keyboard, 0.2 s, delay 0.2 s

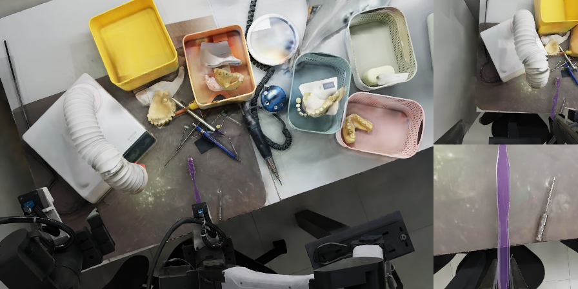R -25 1142 -139, -10 93 35, 98 3 20, 11. L -242 857 -89, -15 88 45, 93 -2 36, 92. Camera 1163, 0 100 5, 100 0 0

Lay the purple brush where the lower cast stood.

R> s1 x11
